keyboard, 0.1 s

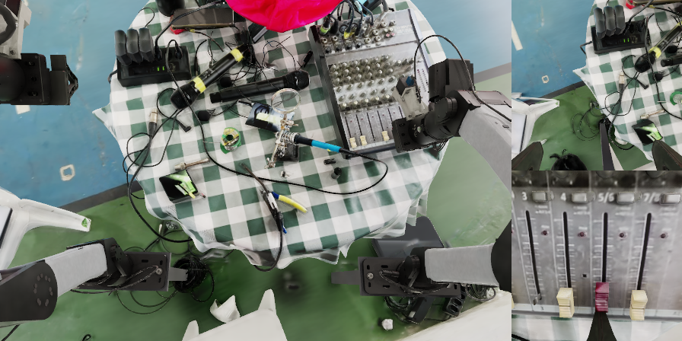R 324 738 300, -9 98 19, 97 4 23, 0. L -327 491 292, 1 89 46, 100 -1 0, 92. Camera 803, 0 96 29, 100 0 0

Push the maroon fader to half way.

R> w3
